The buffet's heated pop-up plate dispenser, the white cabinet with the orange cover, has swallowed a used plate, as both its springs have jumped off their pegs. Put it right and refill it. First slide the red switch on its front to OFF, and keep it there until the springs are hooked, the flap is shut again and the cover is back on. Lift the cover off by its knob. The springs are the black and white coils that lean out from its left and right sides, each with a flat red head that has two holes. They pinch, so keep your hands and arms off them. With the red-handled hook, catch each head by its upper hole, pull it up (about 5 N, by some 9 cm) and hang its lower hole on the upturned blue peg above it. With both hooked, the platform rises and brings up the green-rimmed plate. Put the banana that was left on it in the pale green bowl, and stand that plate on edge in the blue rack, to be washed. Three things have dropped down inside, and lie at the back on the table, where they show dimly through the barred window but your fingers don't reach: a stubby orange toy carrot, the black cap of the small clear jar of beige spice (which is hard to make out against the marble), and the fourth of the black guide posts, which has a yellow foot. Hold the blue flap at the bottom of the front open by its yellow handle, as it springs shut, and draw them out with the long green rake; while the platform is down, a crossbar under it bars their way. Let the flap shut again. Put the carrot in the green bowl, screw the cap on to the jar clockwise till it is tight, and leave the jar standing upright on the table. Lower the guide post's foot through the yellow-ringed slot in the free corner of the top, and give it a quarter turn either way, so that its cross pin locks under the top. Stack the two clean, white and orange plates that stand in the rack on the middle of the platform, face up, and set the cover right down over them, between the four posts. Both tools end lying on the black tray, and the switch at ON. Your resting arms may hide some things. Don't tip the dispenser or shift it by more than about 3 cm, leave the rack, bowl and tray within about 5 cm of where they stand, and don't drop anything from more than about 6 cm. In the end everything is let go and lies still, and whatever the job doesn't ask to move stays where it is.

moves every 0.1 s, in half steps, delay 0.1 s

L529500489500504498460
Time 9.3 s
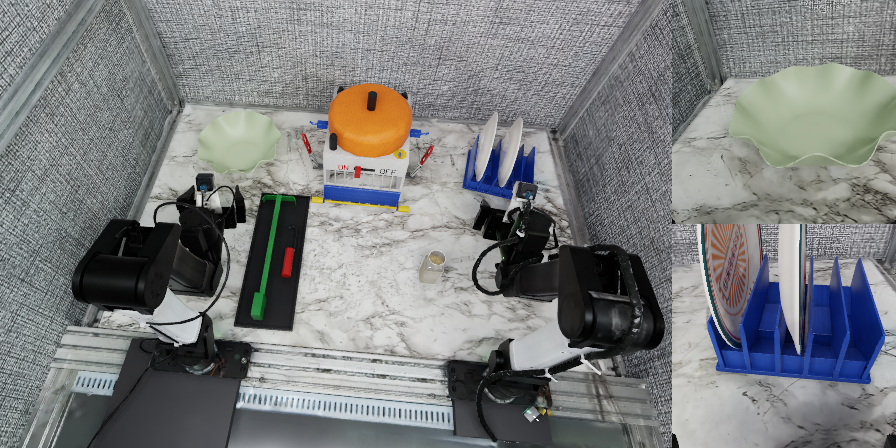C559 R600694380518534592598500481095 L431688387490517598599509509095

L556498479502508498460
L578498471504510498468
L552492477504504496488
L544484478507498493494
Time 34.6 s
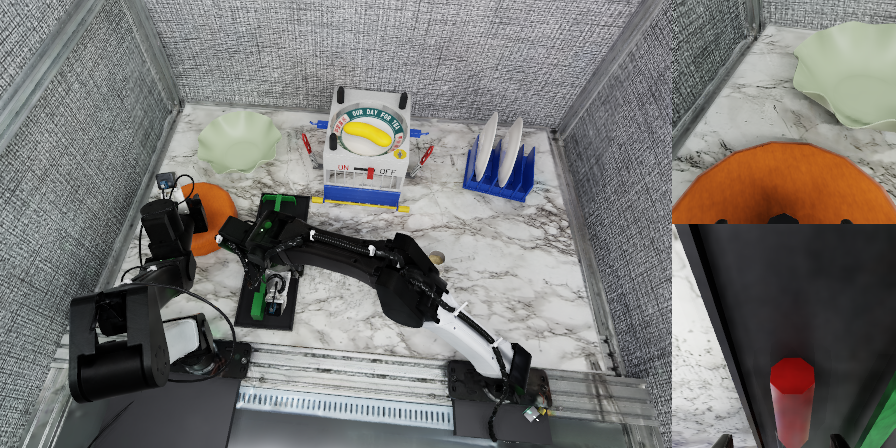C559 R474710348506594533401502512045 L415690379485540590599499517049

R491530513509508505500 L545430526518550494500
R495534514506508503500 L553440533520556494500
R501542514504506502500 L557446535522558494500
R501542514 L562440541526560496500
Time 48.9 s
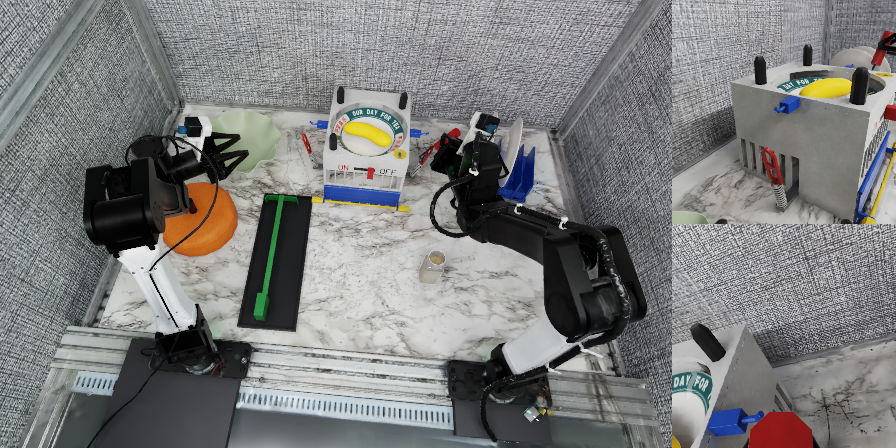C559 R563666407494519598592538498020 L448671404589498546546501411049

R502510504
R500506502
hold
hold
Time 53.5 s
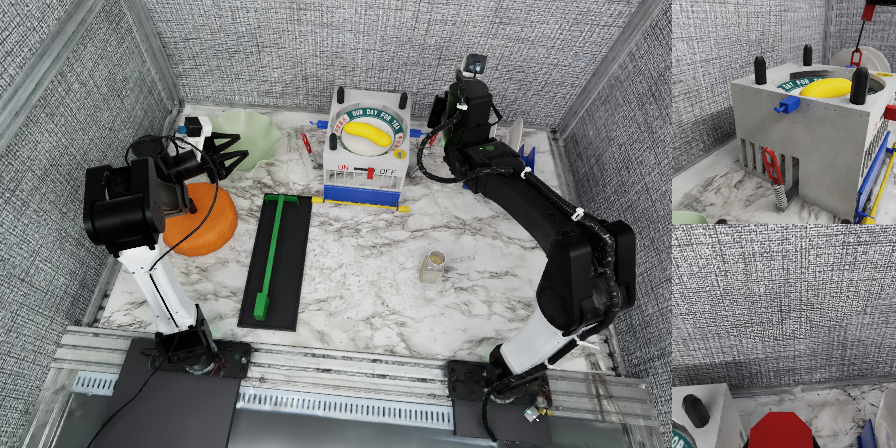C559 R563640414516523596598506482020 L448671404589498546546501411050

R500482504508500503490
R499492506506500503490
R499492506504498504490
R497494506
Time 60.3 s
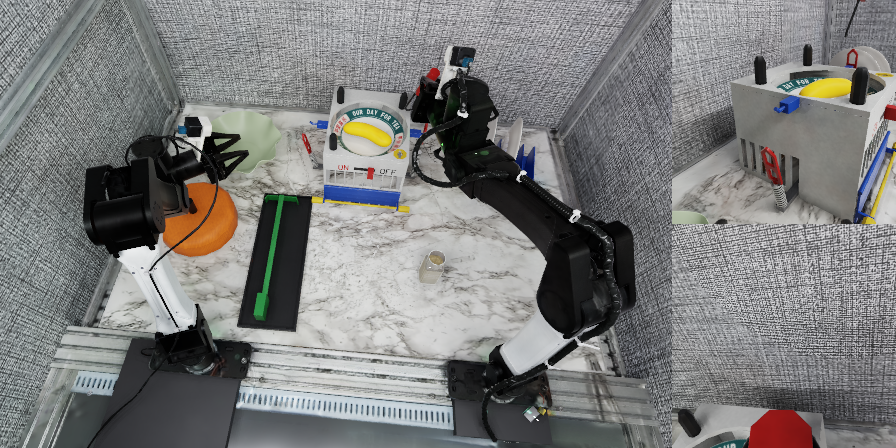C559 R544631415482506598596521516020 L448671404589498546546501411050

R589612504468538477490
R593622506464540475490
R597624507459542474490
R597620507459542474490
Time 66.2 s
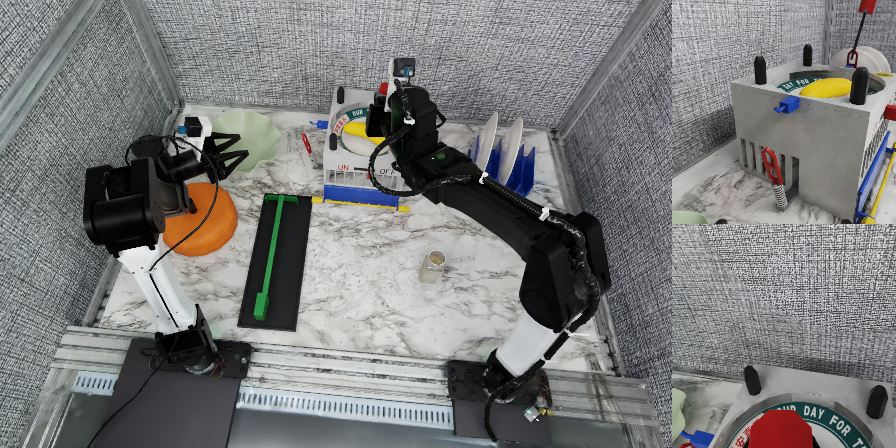C559 R521639411482519597598510516020 L448671404589498546546501411050

R448482507507510489490
R448492505505510488490
R448500505505510486490
R434502508505510486490
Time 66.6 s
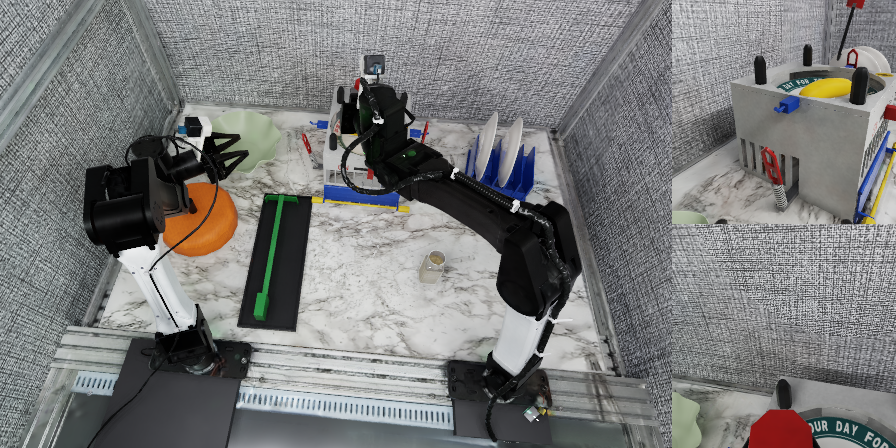C559 R509637412484515597599508515020 L448671404589498546546501411050

R450504503503508488490
R447512497503508488490
R449518497503510488490
R437522496505510486490
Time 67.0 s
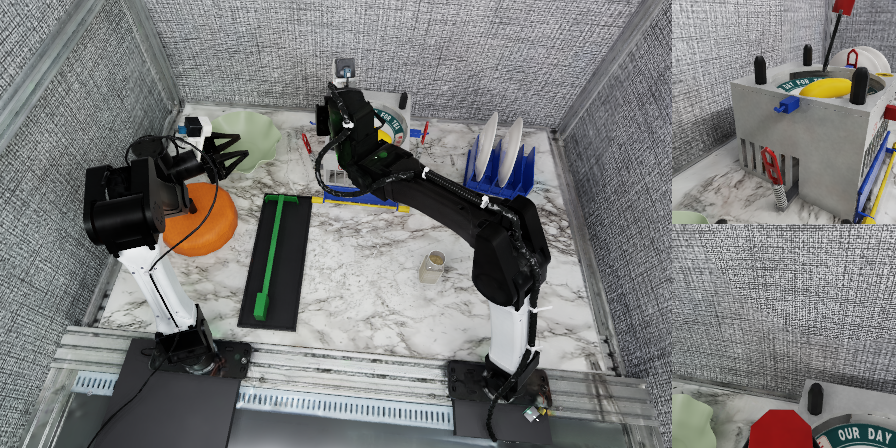C559 R498640412485514598599504515020 L448671404589498546546501411050

R451520494505510488490
R455528488505508488490
R461530488507510489490
R453532486509510491490
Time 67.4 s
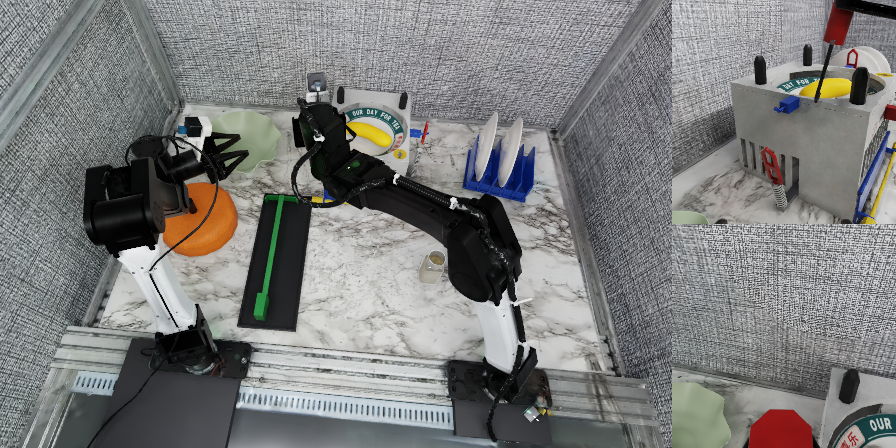C559 R488647410486514598599498514020 L448671404589498546546501411050

R463524489507510493490
R462532483507508491490
R466536481509510491490
R464542479509510491490
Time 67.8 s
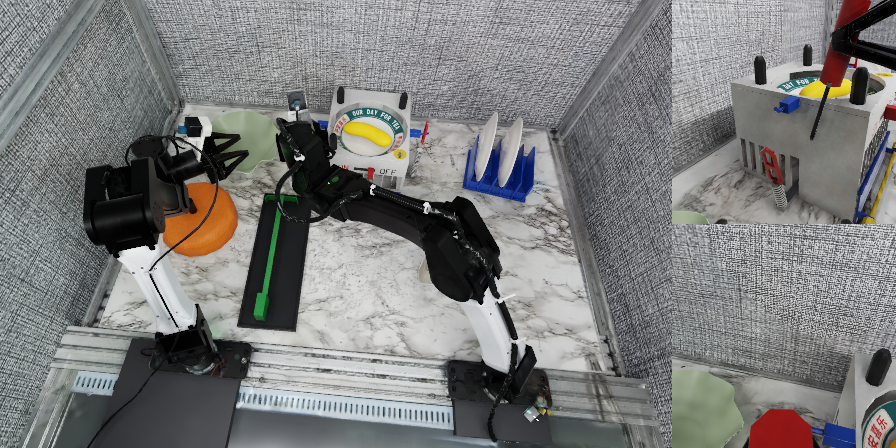C559 R480654408488512598599495513020 L448671404589498546546501411050

R472538482507508491490
R473544494507508491490
R480538506507508493490
R481538512507510493490
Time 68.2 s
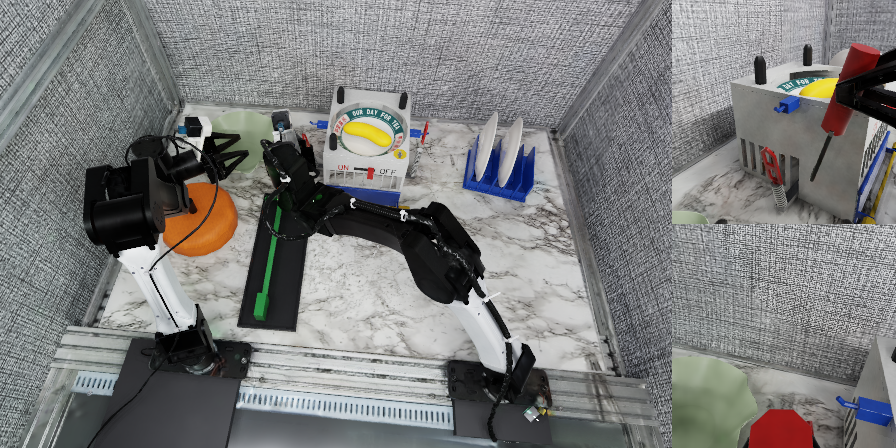C559 R473663405488510599599492513020 L448671404589498546546501411050

R487528509505508493490
R498508518505508493490
R504492524504506496490
R507482530504506498490
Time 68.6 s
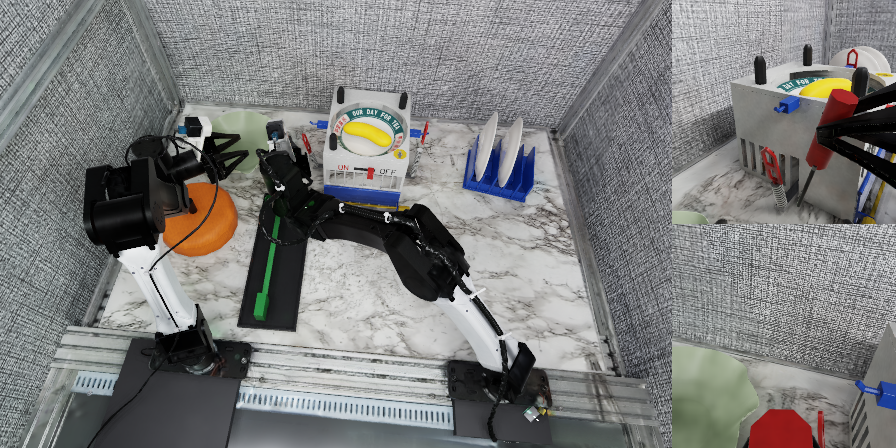C559 R471668408490509599599489511020 L448671404589498546546501411050

R506488526
R511500527501504494490
R513510529499504492490
R509514527497502492490
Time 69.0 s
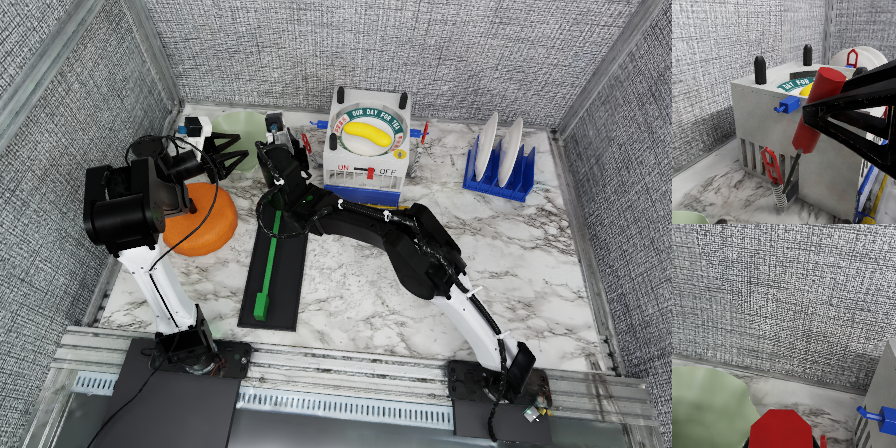C559 R471666411491507599599491509020 L448671404589498546546501411050

R507510528497502492490
R504506522497500492490
R505506516497500492490
R505510510497500490490
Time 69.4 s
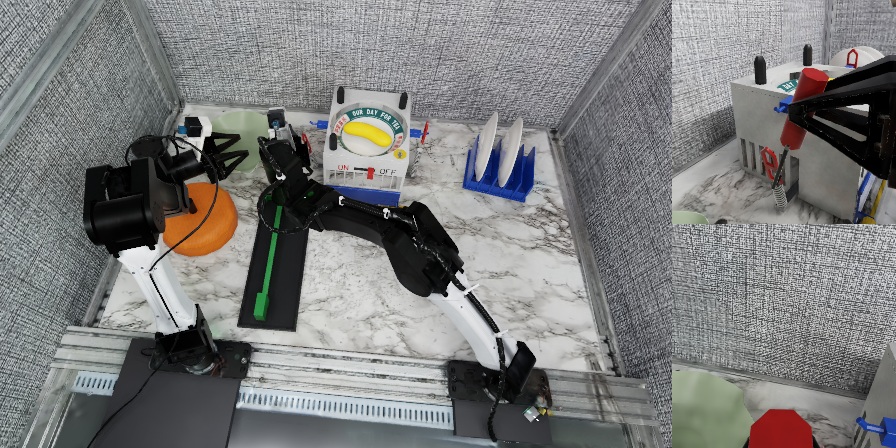C559 R472665413491506599599492509020 L448671404589498546546501411050

R505512508497502490490
R505512508497502490490
R505512508497502492490
R505510506497502492490
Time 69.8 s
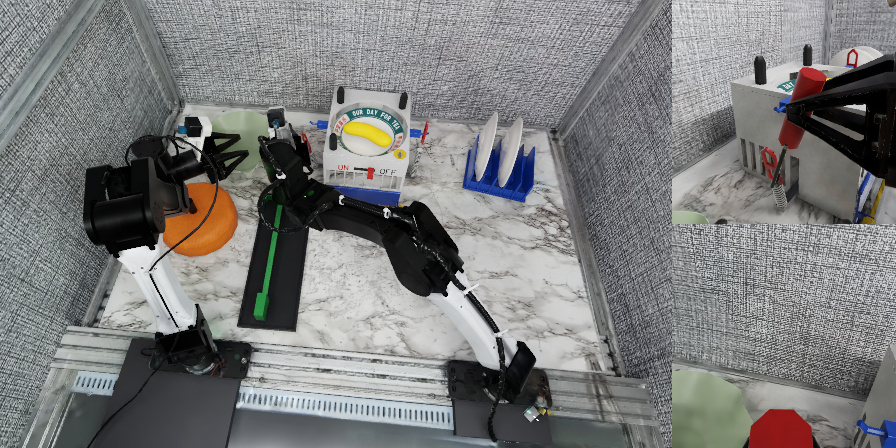C559 R471666414491507599599490510020 L448671404589498546546501411050

R504506504497502494490
R502502502
hold
hold
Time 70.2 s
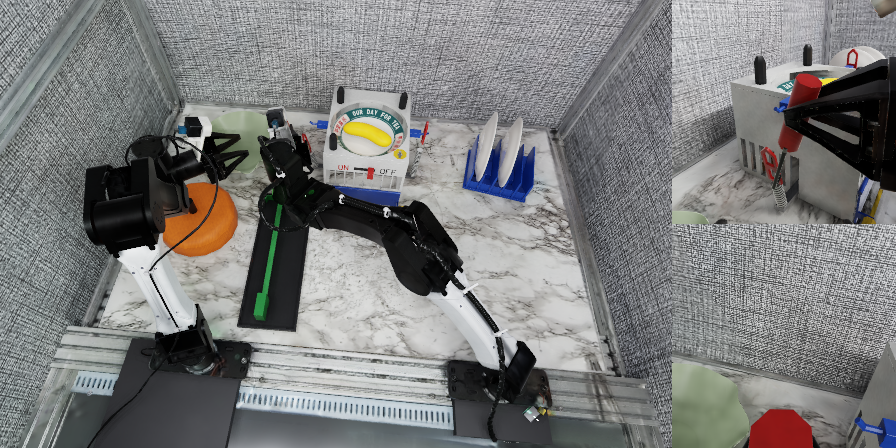C559 R472667414492508599599488509020 L448671404589498546546501411050

hold
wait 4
R505498512
R506496526
R509494535
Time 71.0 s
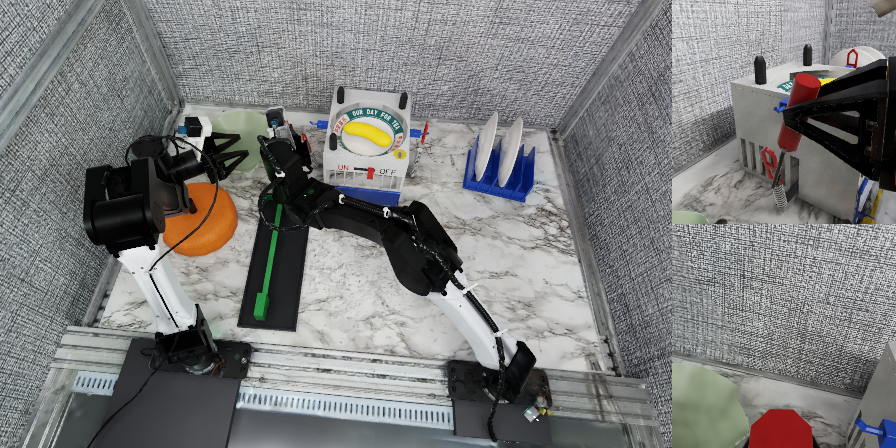C559 R472666415492508599599488509020 L448671404589498546546501411050

R512494541
R507500528
R499502512498494498490
R492506499498494498490
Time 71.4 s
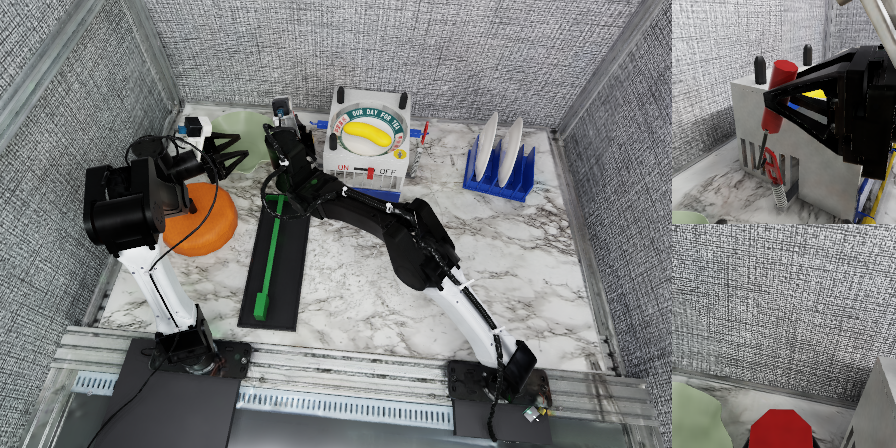C559 R475665421495507600599489506020 L448671404589498546546501411050

R488506495498492498490
R496504496500498498490
R504504496500502498490
R512502497500508498490
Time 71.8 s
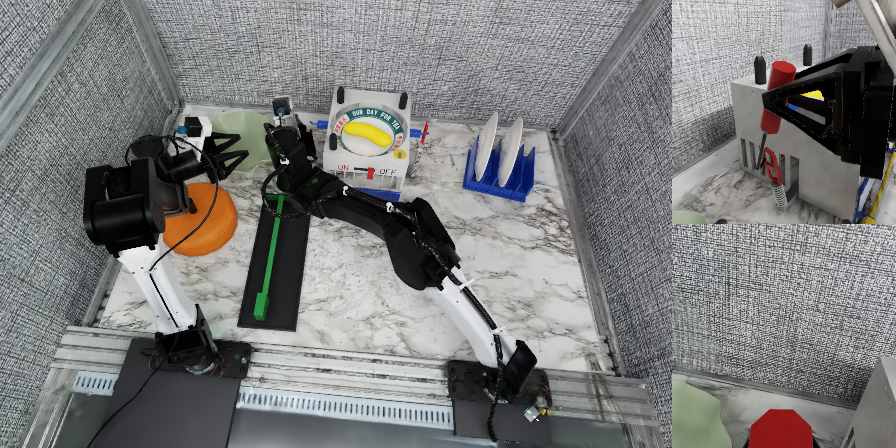C559 R475665421494507600599489507020 L448671404589498546546501411050

R518502496500512498490
R522502496500516498490
R526502496500516498490
R518502496500512498490
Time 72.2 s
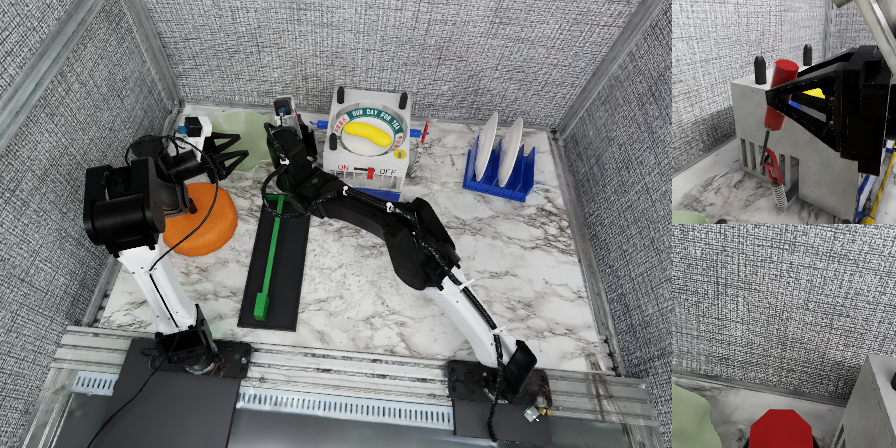C559 R477665421500507600599488501020 L448671404589498546546501411050

R512502497500508498490
R505474493500498500490
R501446492500490500490
R497420488500484500490
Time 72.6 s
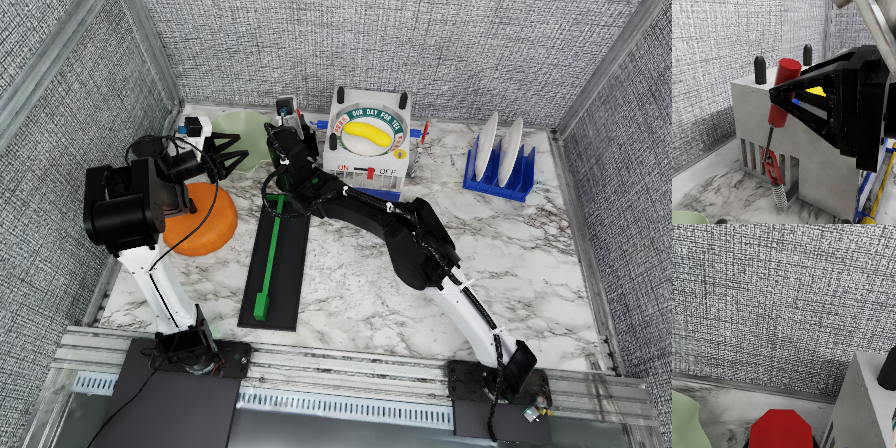C559 R478666421501508600599487500020 L448671404589498546546501411050

R497390486500480502490
R501358484503476506490
R503338486505476510490
R505358488507482511490
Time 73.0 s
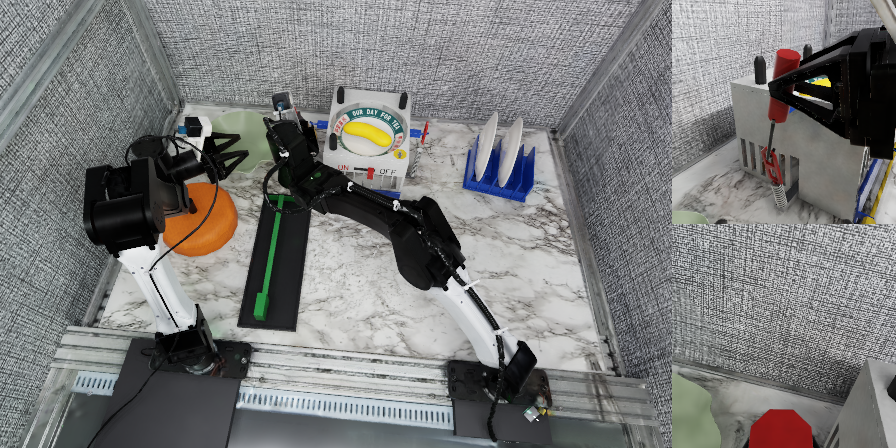C559 R478662421494514599598482508020 L448671404589498546546501411050

R496342478511478515490
R496350476514484519490
R498354476516486521490
R498358474518490522490
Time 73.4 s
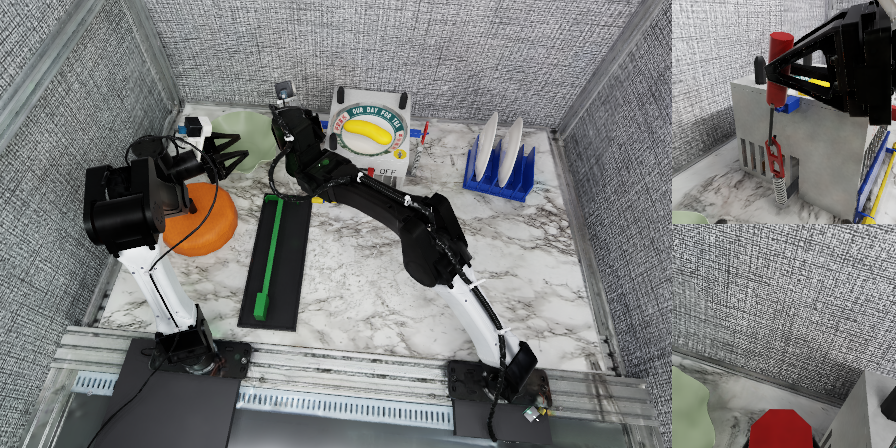C559 R478659422490518598597480514020 L448671404589498546546501411050

R495334470518486522490
R497336472518486522490
R497342472518488522490
R497348470520490524490
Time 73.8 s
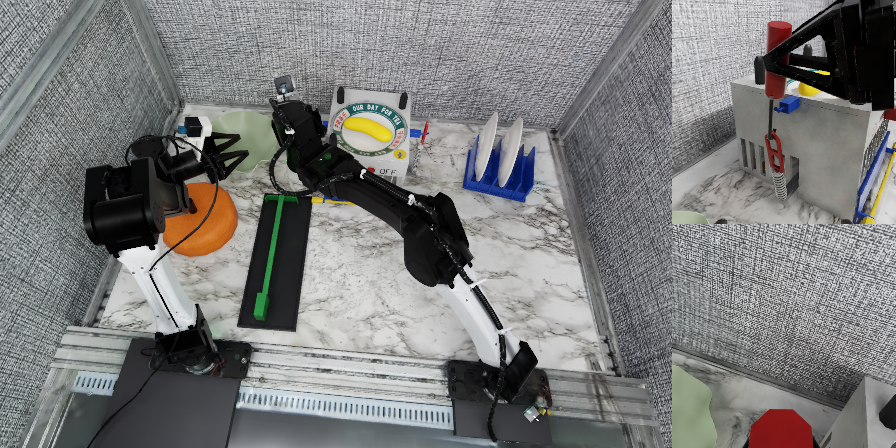C559 R478657423487520597597480516020 L448671404589498546546501411050

R497352470522490524490
R497356470522492524490
R499360470520492524490
R499366472520492524490
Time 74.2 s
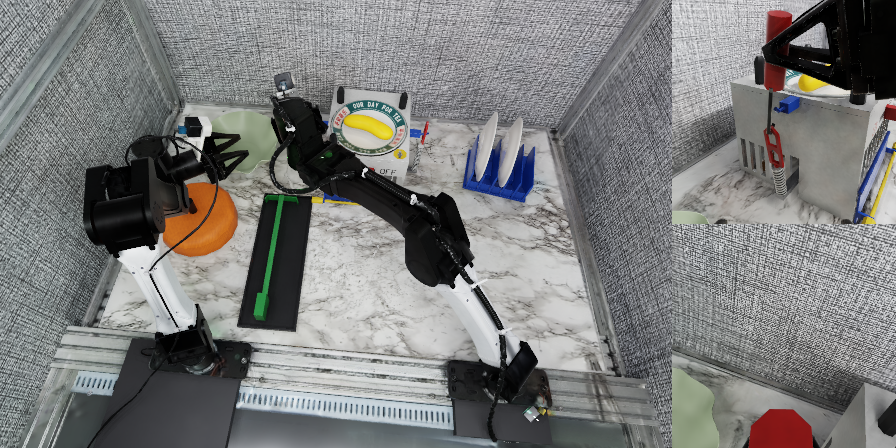C559 R478655422487519597596480517020 L448671404589498546546501411050

R498374474518492522490
R498390476518494520490
R494412478516496517490
R490438483511496513490
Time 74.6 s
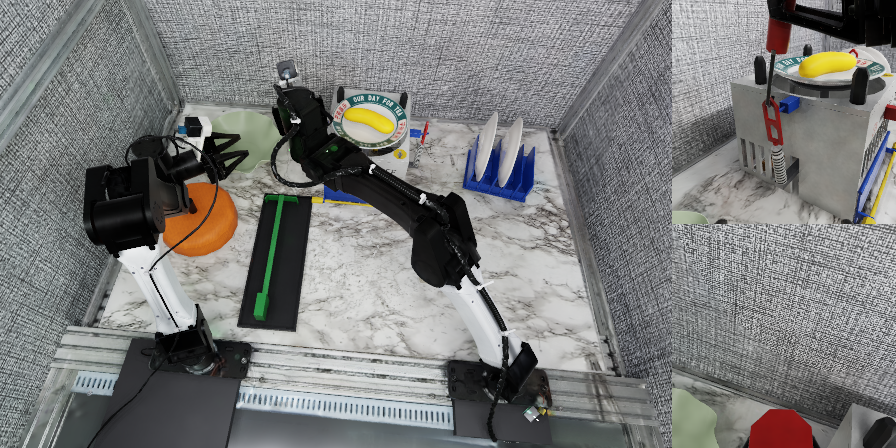C559 R479643421485512598597485517020 L448671404589498546546501411050

R487470487507496507490
R485492491502496504490
R487504493
R488506495
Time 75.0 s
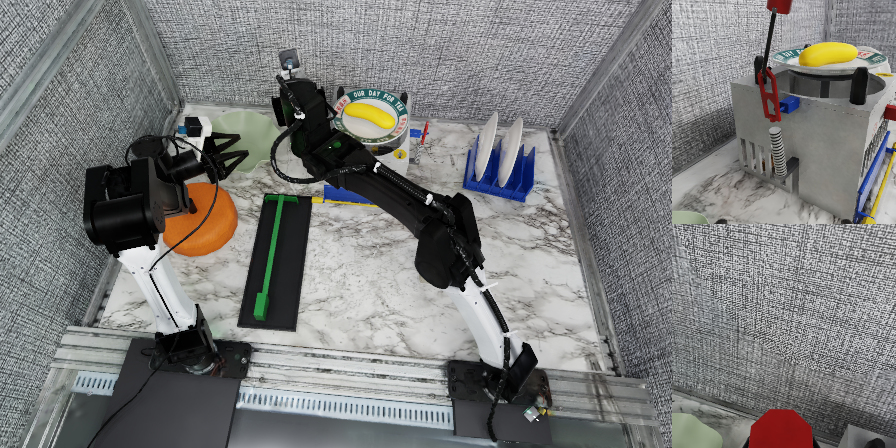C559 R479638420484508598598488517020 L448671404589498546546501411050

R489506495
R489508495
R490508497
R492508497
R492508499
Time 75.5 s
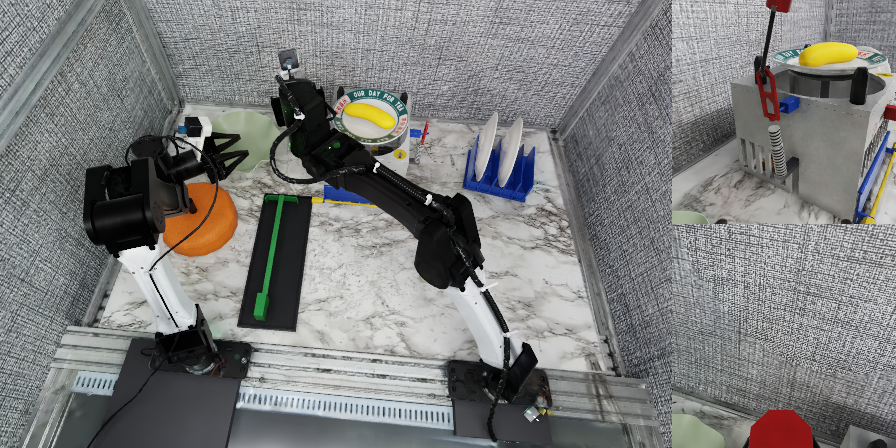C559 R478638420483508598598488518020 L448671404589498546546501411050

R496508500
R498508500
R498510502
R498510502
R498510502
R498510502
R498510502
R500510502
R500510502
R500510502
R500508502
R500508502
R500508502
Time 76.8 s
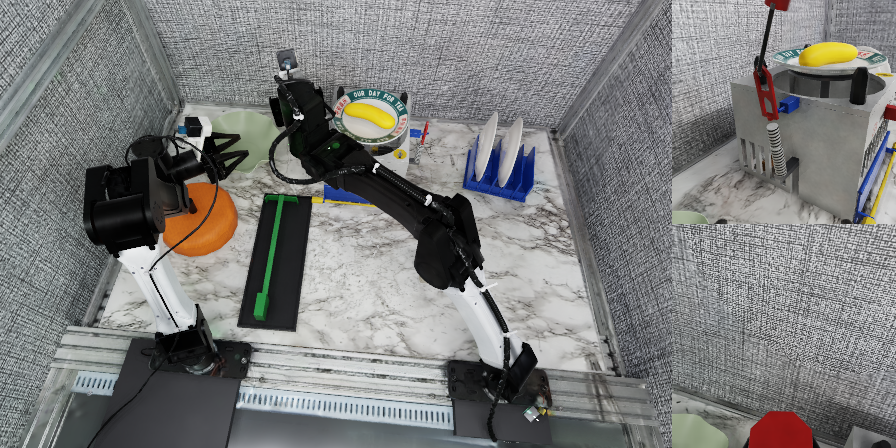C559 R478638419482508598598488518020 L448671404589498546546501411050

R500508502
R500506502
R512506503500508500490
R524504504500516498490
R533504505500522498490
R539504505502526498490
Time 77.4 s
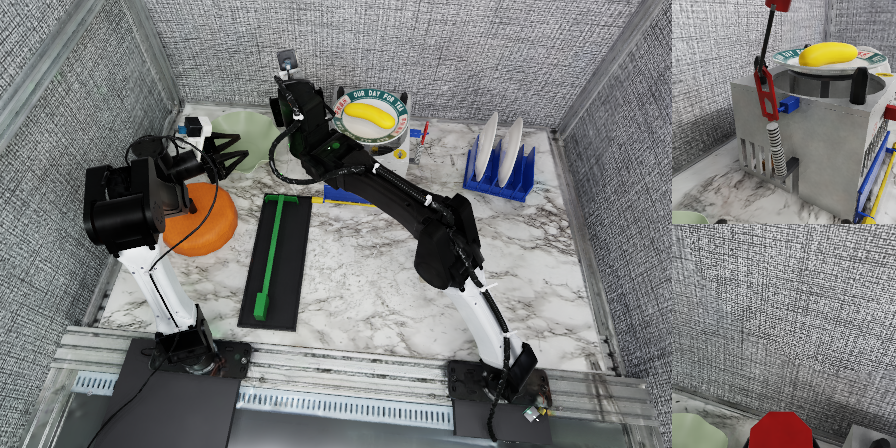C559 R479638419485509598598488516020 L448671404589498546546501411050

R541502506502526498490
R537502507502522498490
R537502507502522498490
R541502508502524498490
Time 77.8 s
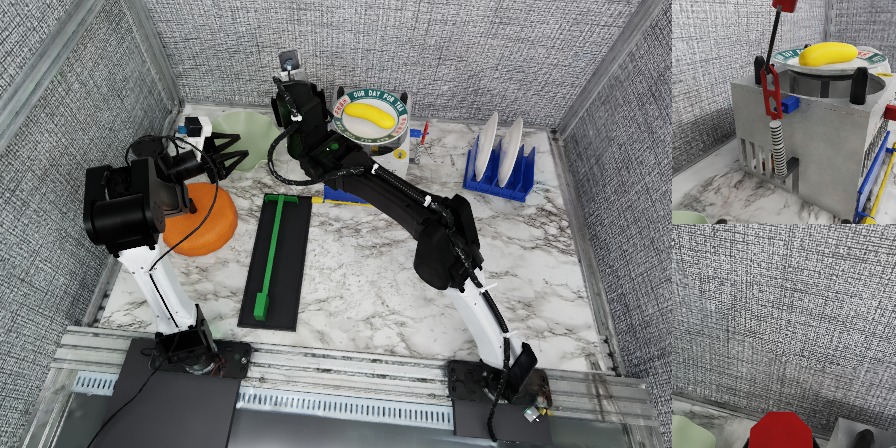C559 R481638419490508599599488511020 L448671404589498546546501411050

R545502508502526498490
R547502510502526496490
R543502510502524496490
R543502510501524494490
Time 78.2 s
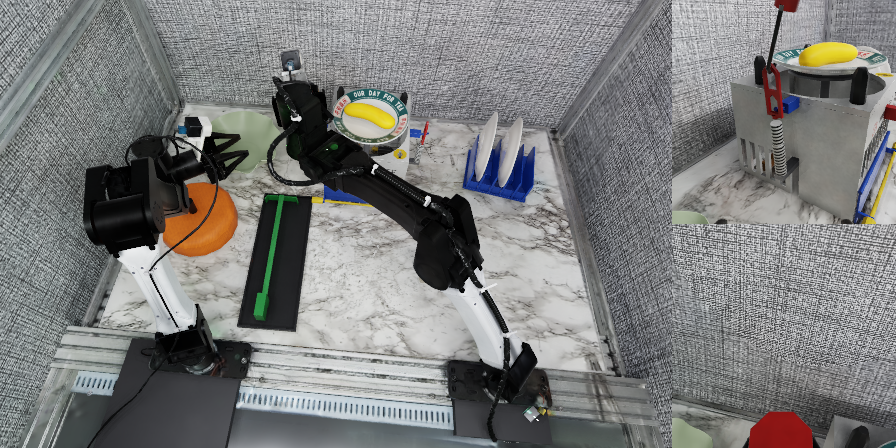C559 R481638419492508599599489509020 L448671404589498546546501411050

R543502510501524494490
R541502508501522494490
R541500508501522494490
R541500510501522494490
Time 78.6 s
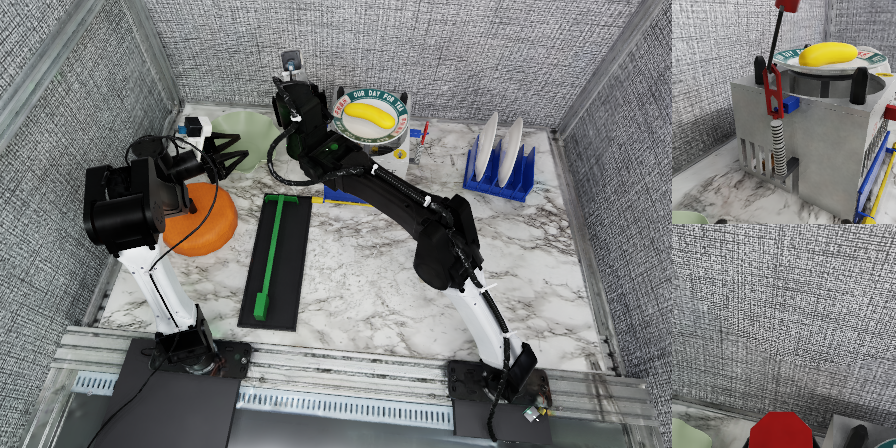C559 R482638419492508599599489509020 L448671404589498546546501411050

R539500508501522494490
R537500509503520494490
R535498509504520496490
R533498509504518496490
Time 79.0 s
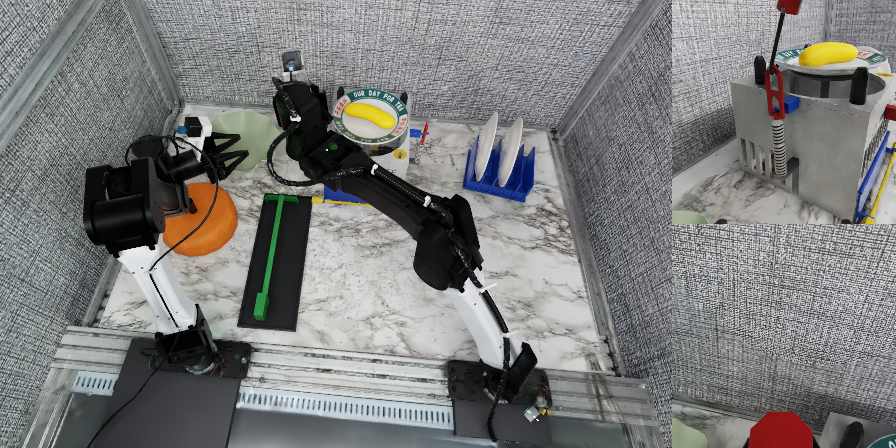C559 R482639419494509599599489507020 L448671404589498546546501411050

R533496507504516496490
R531496509502516496490
R531496509502514496490
R531496509502514496490
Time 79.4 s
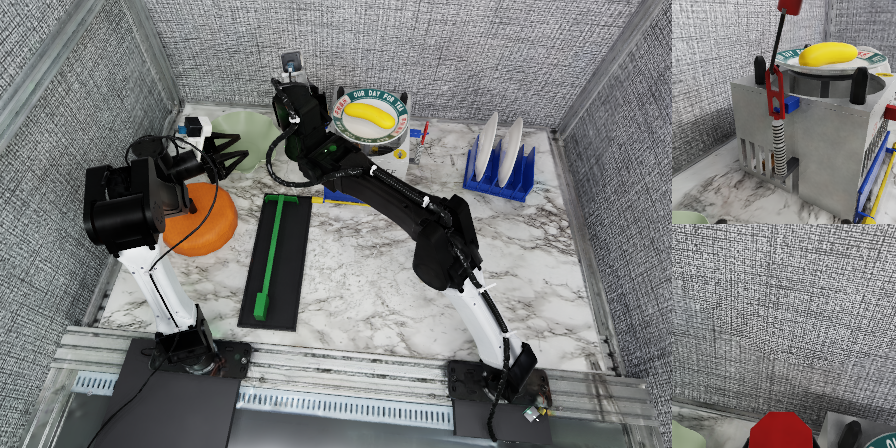C559 R482639419496508600599489505020 L448671404589498546546501411050

R531496509502514496490
R531496509502514496490
R531496509502514496490
R529496509502514496490
R529496509502514496490
R531496509502512496490
R529496509502512496490
R525496506500510496490
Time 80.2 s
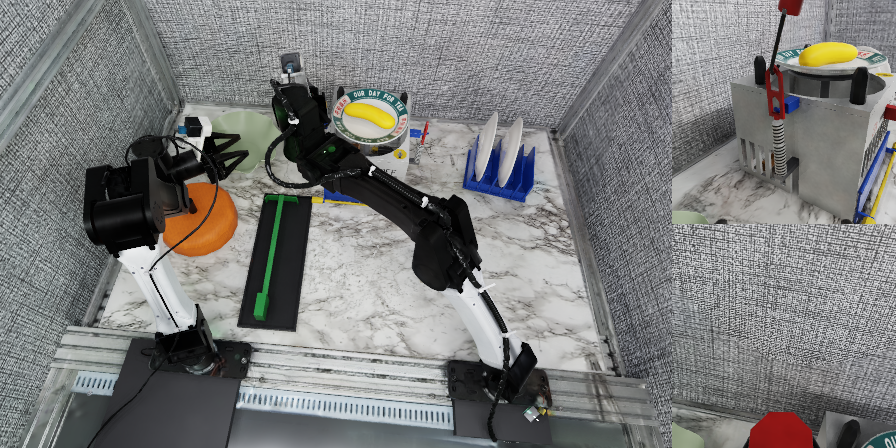C559 R482639419496508600599488505020 L448671404589498546546501411050

R523496506500510496490
R525496506500510496490
R525496506500510496490
R525496506500510496490
R525496506500510496490
R525496506500510496490
R525496506500510496490
R525496506500510496490
R525496506500510496490
R525502506500510496490
R525508506500510496490
R523518506500510496490
R523526506500510496490
R523528508498508496490
R521534510495506494490
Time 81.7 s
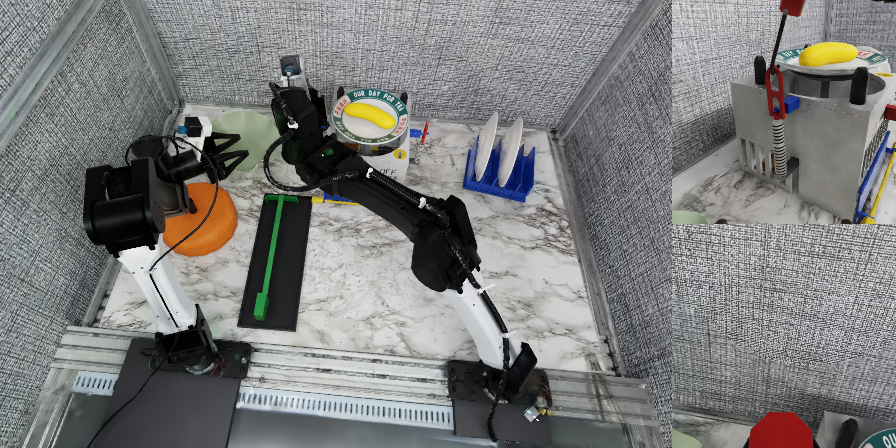C559 R482639418499505600599490501020 L448671404589498546546501411050

R521540510493504493490
R511536511496496496490
R501528510496490502490
R497516510498488504490
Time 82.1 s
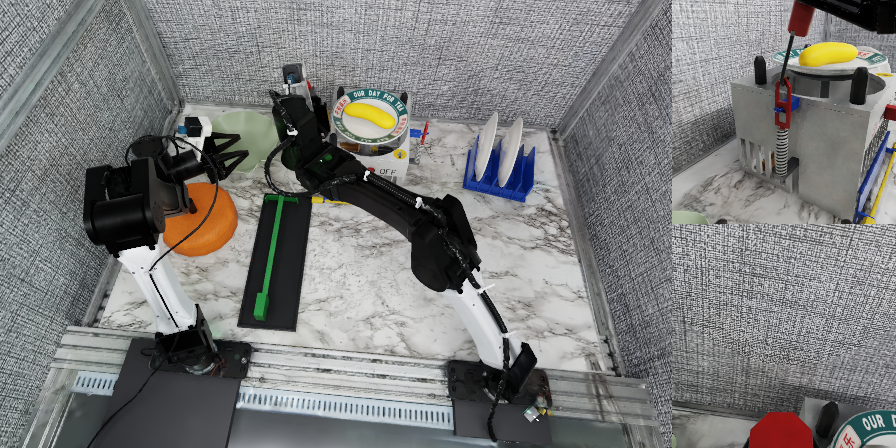C559 R486643418507506600599485494020 L448671404589498546546501411050

R497516510496488504490
R495516511496486502490
R495516512494486503490
R495516512494486503490
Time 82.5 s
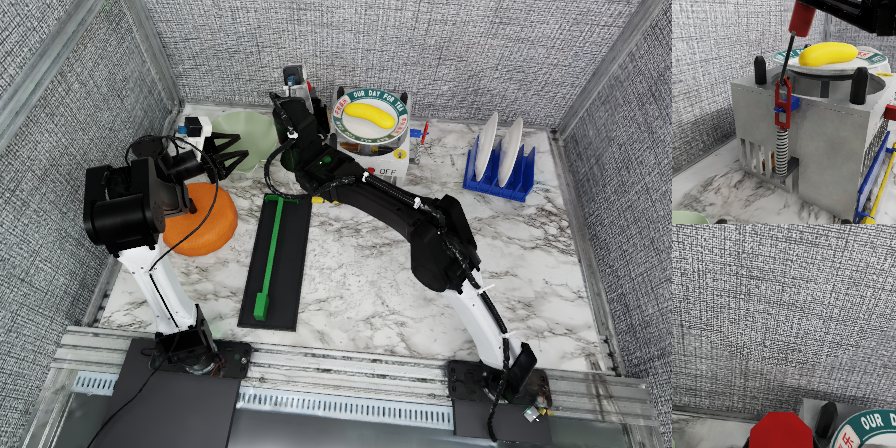C559 R486643418507505600599486493020 L448671404589498546546501411050

R495516512494486503490
R495516511494486503490
R493516511494486501490
R493516511496488500490
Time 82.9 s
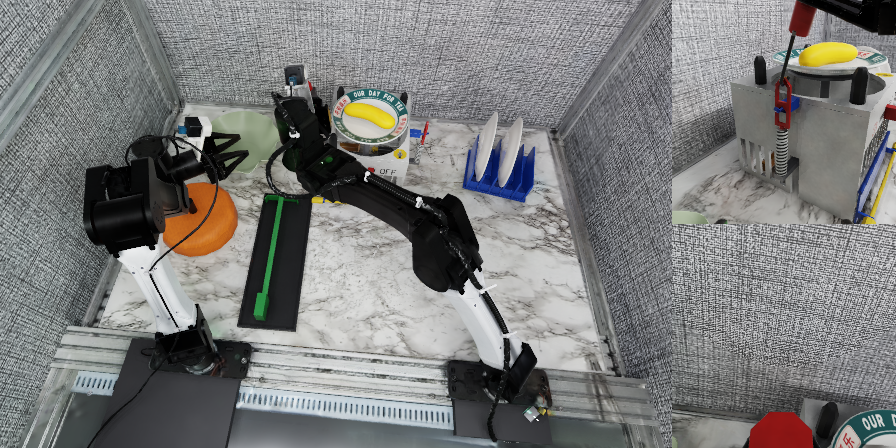C559 R486643418505505600599487496020 L448671404589498546546501411050

R491516509496490500490
R493514507496494500490
R492510503
R490506499
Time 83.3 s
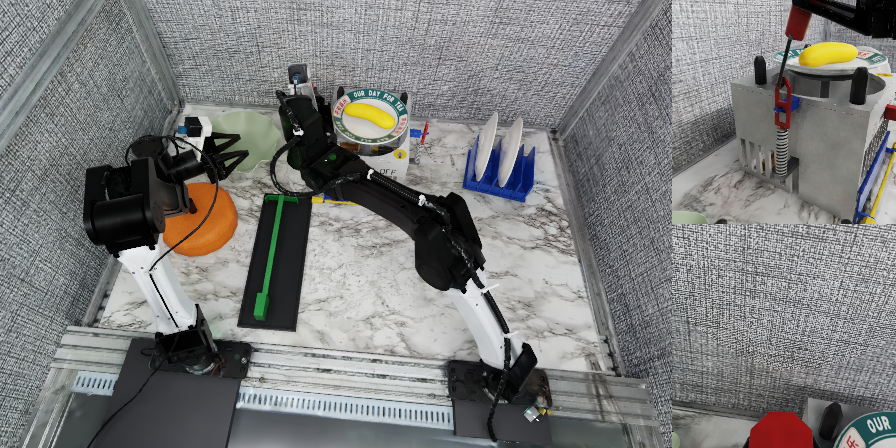C559 R487644419503507600599487498020 L448671404589498546546501411050

R492506499
R492506499
R492506499
R492506499
R492506499
R494506499
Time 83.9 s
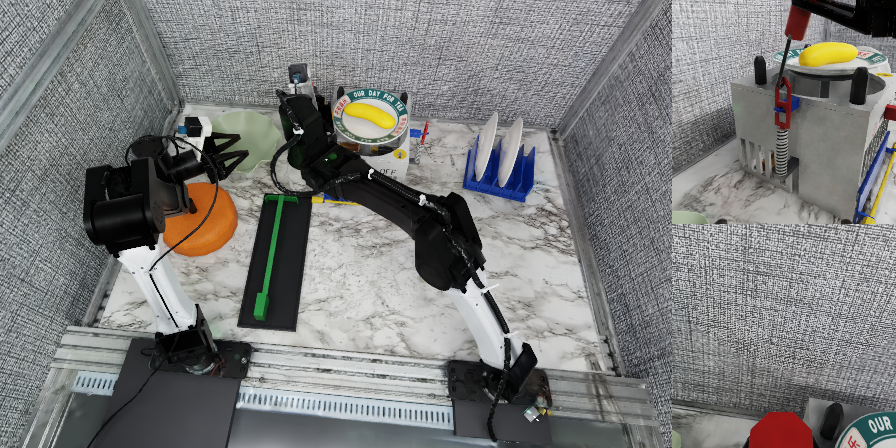C559 R487644419502507600599487499020 L448671404589498546546501411050

R494506499
R494506499
R494506499
R496506498
R496506498
R496506498
R496506498
R498506500
R498506502
R498506502
R498506502
R498504502
R498506502
R498504502
R498504500
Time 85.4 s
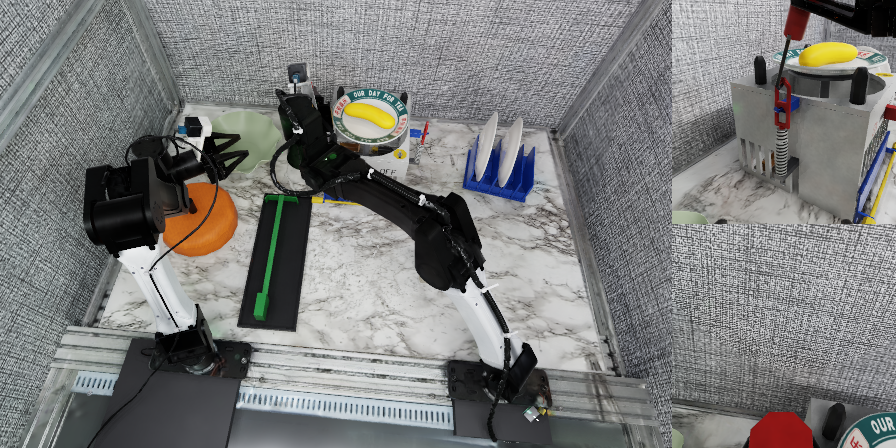C559 R486644419502507600599488499020 L448671404589498546546501411050

R500504500
R500504500
R500504500
R490504499500492498490
R480504498500486498490
R474504498500484500490
R472506497498482500490
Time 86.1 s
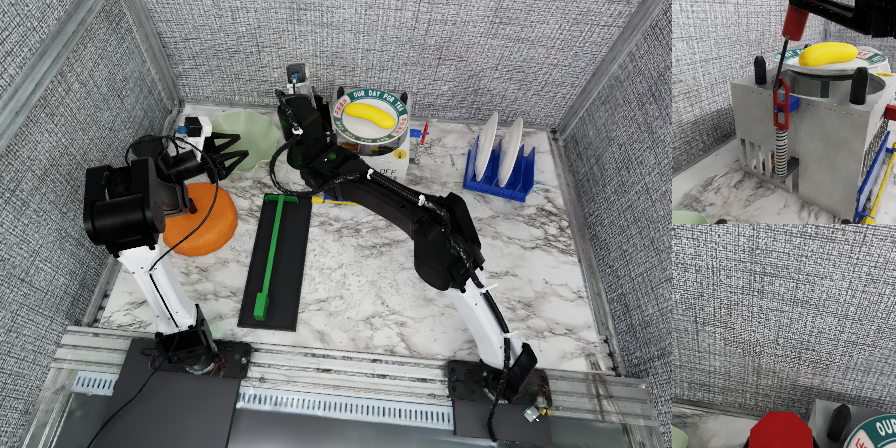C559 R485644420499507600599488502020 L448671404589498546546501411050

R474506498498482500490
R472506497498480500490
R464508497498476500490
R457508496498472502490
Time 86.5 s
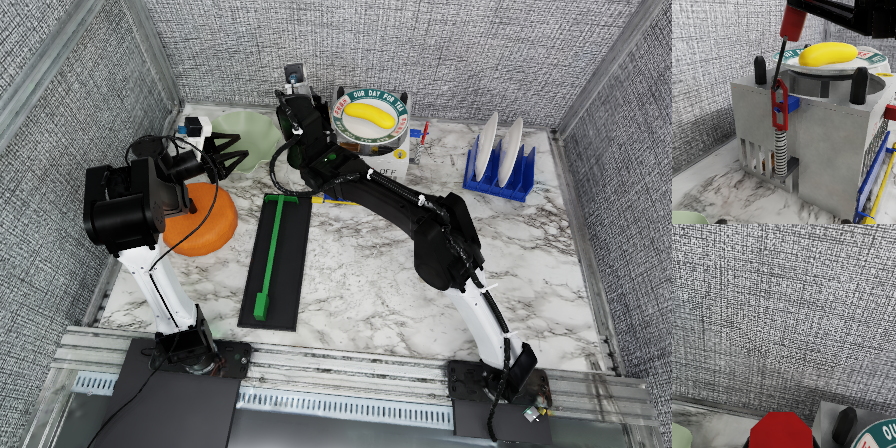C559 R484644420498507600599486503020 L448671404589498546546501411050

R459506496498474504490
R461506495498476504490
R465504495499478506490
R467504495499480506490
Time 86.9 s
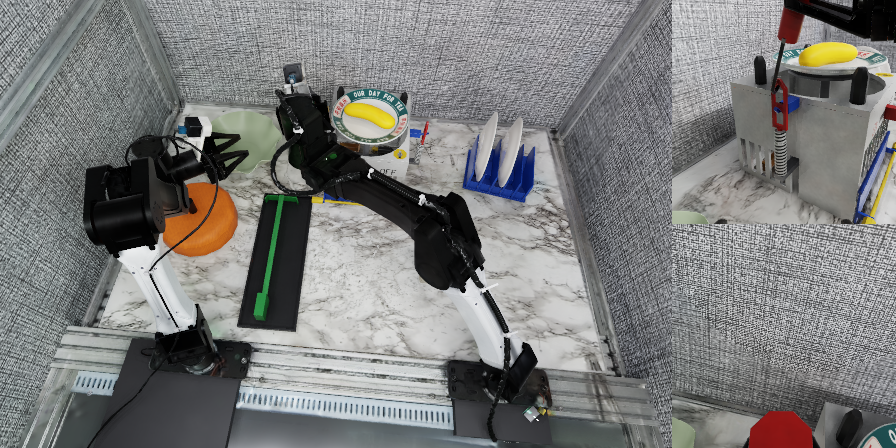C559 R483645420495508600599485506020 L448671404589498546546501411050

R469504495499480506490
R469504495499480506490
R469502495499482506490
R473500494501484506490
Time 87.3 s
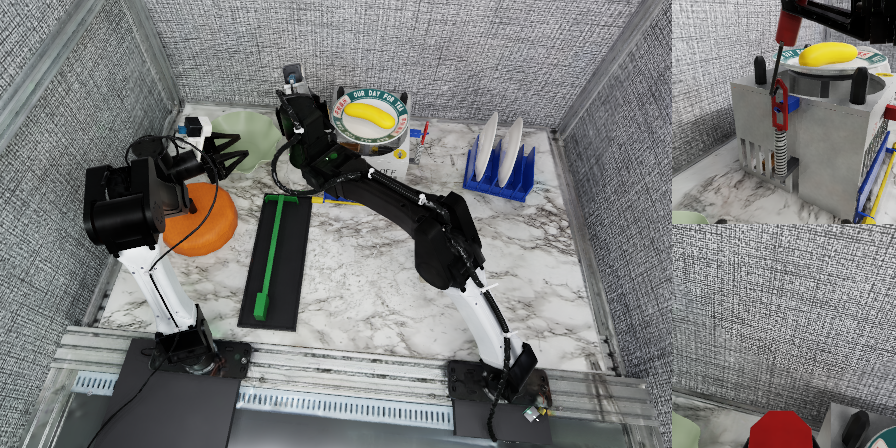C559 R479644420486506599598489515020 L448671404589498546546501411050

R498510496
R510518499495506492490
R516522501493510491490
R516518501493510491490
